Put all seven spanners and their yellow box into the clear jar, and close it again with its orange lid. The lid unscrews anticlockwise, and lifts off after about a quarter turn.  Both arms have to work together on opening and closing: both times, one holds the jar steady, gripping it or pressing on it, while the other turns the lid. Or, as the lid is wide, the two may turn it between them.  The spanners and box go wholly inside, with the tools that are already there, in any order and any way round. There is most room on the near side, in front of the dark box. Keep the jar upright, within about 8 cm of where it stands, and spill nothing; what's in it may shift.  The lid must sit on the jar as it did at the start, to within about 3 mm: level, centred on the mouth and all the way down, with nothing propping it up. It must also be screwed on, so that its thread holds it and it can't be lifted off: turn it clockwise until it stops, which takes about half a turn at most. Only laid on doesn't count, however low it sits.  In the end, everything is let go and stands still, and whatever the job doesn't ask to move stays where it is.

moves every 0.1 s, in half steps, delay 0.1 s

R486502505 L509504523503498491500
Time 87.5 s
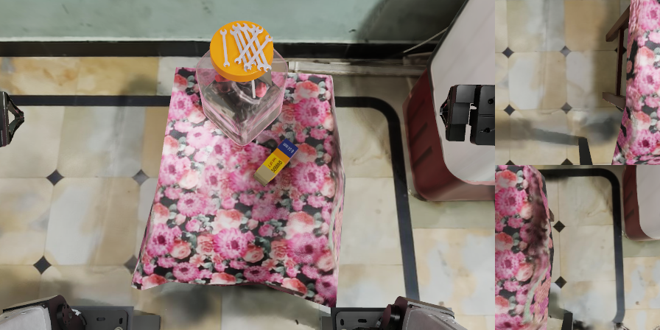C572 R570632309502588547600500497094 L408635310503590544600498497094

R472504509500496500500 L516510545507496483500
R446508520501494502500 L536520587515492465492
R431512526501492502500 L550526618520490452492
R407518535501492502492 L563528641524488440489
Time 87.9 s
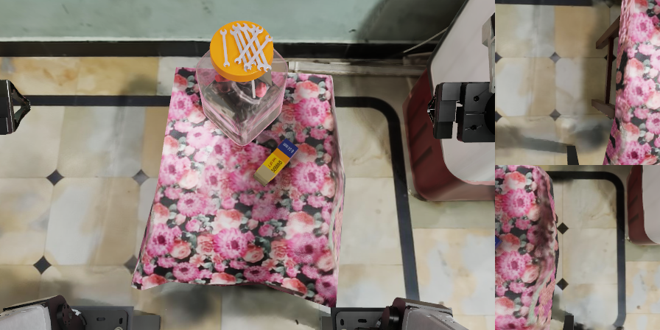C572 R562632311499588548600500503094 L411639318512588546599487500086

R394520544503492501492 L570522651529488434493
R386524549503494501491 L581518649529490426489
R387524554503496501495 L588514646529492422492
R388522556506498501494 L597512637524498415488
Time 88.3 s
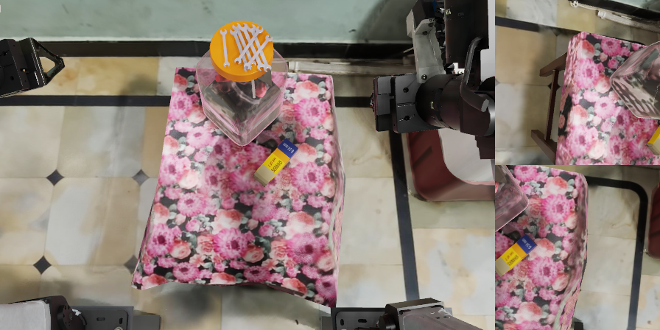C572 R542635317493588548599500514082 L421647339535576555590456504073

R388518556506498501500 L602512627521504410491
R386510557509496503493 L606514604514512408487
R383502559511496502495 L610512585509520407491
R382502557512494504493 L610512553504530410487
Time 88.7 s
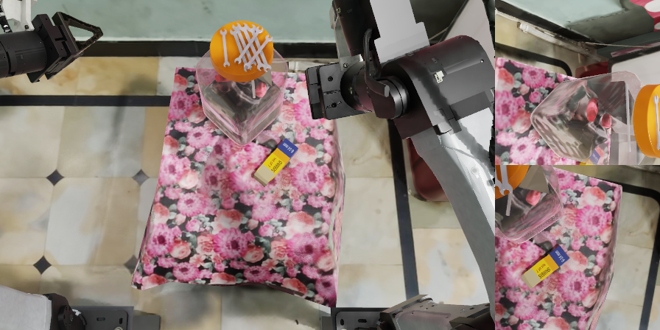C572 R522640325490588547598500521075 L436657355563554556563423503058

R380504558511494502500 L610512529498538412491
R380506556509492503494 L604516496493546420487
R379506557508492502500 L599518475489552425491
R389506550508492502494 L588514469490554439491
